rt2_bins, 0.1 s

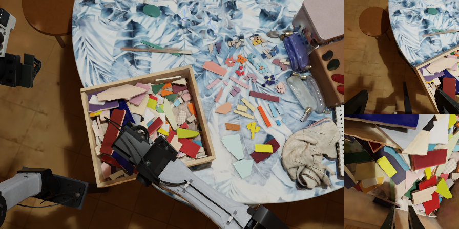R 170 21 105, 23 6 -97, 82 -55 16, 19. L 274 360 327, 51 1 -86, 2 -100 0, 92. Camera 91 -43 984, 22 5 -97, 24 -97 0

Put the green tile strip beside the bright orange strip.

0 128 128 127 128 128 128 203 128 128 128 128 128 128 0
